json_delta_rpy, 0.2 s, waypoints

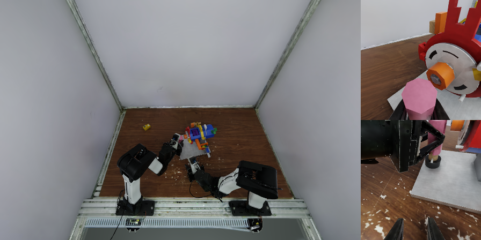R 222 14 54, 78 48 -40, 50 -86 -5, 32. L 375 69 88, 86 -47 -21, -48 -87 -4, 33. Camera -130 49 910, 64 2 -77, 0 -100 -2

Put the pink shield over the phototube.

{"right": {"position": {"x": 0.0, "y": 0.1, "z": 0.2}}, "left": {"position": {"x": 1.2, "y": 2.1, "z": -17.0}, "rotation": {"roll": 0.6, "pitch": 1.9, "yaw": 0.4}, "grip": 0.19}}
